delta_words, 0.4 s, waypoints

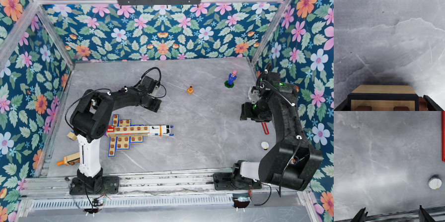R 360 705 386, 1 99 14, 99 0 -14, 62. L -73 846 551, 20 89 41, 89 1 -47, 75. Camera 877, 1 86 51, 100 -1 0

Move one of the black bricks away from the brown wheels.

R tipaway 0 L down 1 away 2 tipaway 2 tipright 1 close 41
